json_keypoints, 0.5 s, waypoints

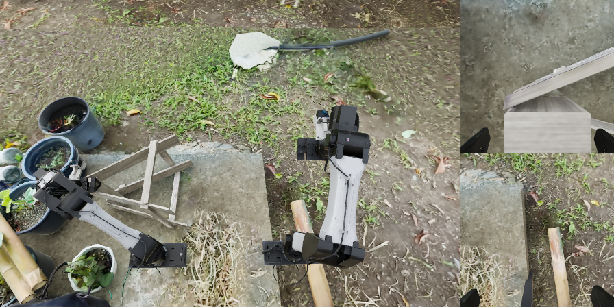R 272 -300 808, 44 -2 -90, -3 -100 0, 95. L 324 636 429, 40 -12 -91, 0 -99 12, 95. Camera -104 -20 1483, 48 -1 -88, -2 -100 0
{"right": {"points": [219.8, -298.0, 915.5, 274.3, -242.9, 807.4, 270.3, -357.4, 807.8]}, "left": {"points": [276.6, 649.4, 538.7, 324.0, 578.7, 436.6, 324.5, 692.4, 422.3]}}

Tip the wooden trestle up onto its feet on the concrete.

{"left": {"points": [287.9, 645.5, 515.2, 335.6, 575.8, 412.5, 335.7, 689.6, 399.3]}}
